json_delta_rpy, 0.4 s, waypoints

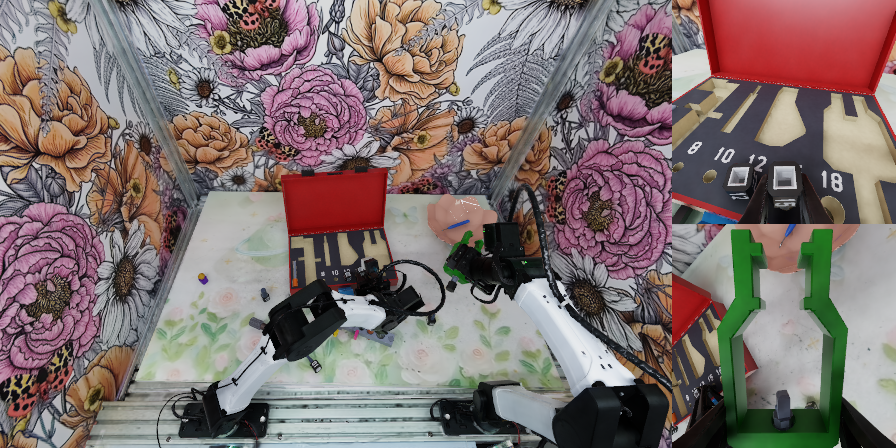R 306 -283 185, 57 8 -82, -44 -81 -39, 76. L 364 -33 63, 91 33 -27, 33 -94 -2, 21. Camera -137 54 881, 65 -1 -76, -1 -100 1

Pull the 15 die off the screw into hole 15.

{"right": {"position": {"x": -0.2, "y": 0.0, "z": -0.2}, "grip": 0.38}, "left": {"position": {"x": 0.0, "y": 0.1, "z": -4.5}, "rotation": {"roll": 0.2, "pitch": 0.1, "yaw": 0.0}, "grip": 0.00}}
